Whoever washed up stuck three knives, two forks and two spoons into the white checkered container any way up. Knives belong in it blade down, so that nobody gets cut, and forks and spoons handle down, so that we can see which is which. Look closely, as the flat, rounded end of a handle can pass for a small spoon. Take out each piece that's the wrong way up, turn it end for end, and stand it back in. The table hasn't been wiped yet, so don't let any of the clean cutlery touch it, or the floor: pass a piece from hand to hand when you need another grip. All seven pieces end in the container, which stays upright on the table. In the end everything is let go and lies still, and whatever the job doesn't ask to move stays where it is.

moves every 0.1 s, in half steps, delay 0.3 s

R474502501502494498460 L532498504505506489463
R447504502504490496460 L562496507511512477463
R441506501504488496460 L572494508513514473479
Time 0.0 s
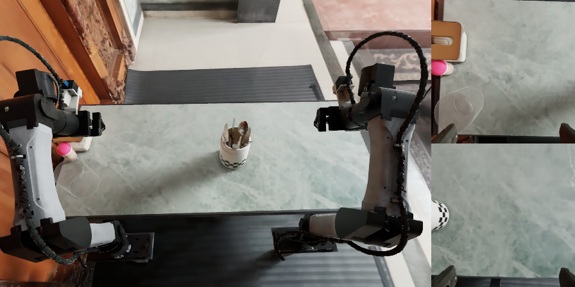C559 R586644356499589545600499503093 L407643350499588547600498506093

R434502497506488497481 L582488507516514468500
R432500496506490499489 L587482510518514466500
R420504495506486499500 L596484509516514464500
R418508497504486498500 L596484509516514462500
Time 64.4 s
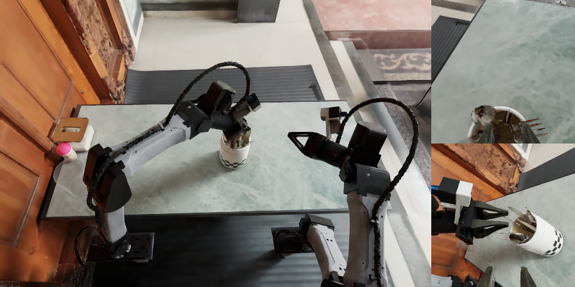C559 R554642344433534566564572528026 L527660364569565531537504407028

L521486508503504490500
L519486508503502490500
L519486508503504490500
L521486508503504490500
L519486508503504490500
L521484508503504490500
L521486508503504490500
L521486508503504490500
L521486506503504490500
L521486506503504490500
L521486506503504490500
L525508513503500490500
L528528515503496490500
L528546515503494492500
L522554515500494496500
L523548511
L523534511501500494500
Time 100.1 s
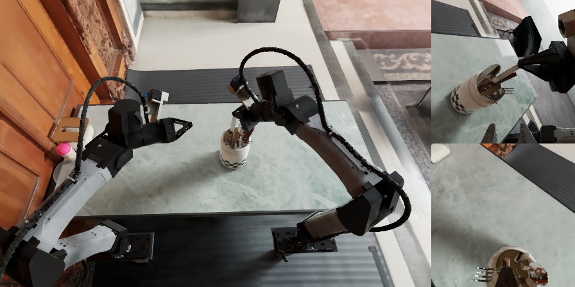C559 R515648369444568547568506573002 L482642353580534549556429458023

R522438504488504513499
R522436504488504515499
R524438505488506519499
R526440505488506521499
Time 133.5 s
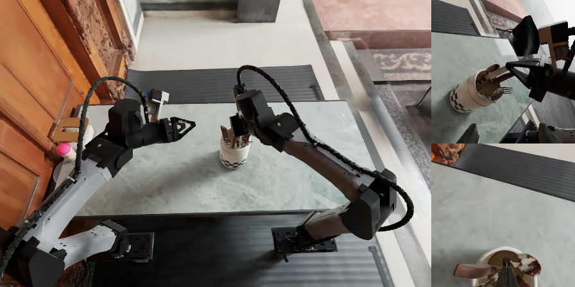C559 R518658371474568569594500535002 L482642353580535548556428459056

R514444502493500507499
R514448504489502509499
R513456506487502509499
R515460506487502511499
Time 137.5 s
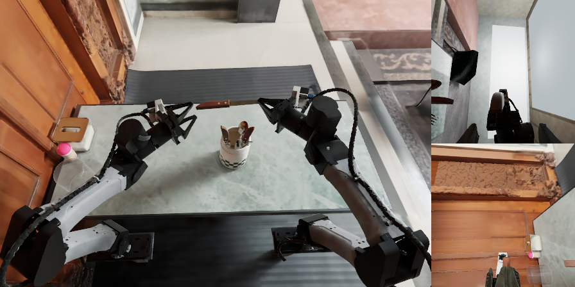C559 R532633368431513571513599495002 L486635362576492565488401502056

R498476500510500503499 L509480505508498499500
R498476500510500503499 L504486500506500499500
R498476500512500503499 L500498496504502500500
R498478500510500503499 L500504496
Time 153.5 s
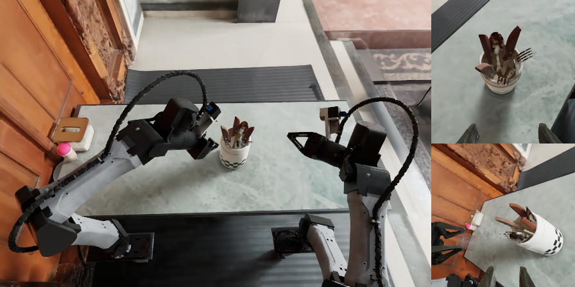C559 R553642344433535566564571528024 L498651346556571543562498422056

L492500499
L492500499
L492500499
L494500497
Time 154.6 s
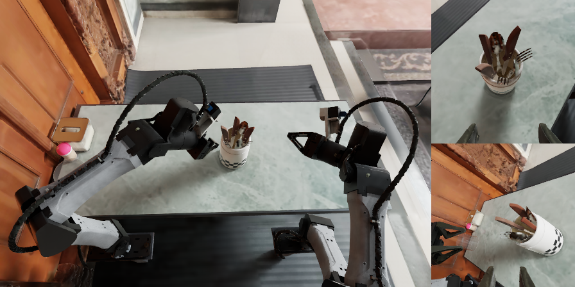C559 R553642344433535566564571528024 L498651346556571543562498422056

L492500499
L492500499
L492500499
L492500497
L494500497
L494500497
L494498499
done
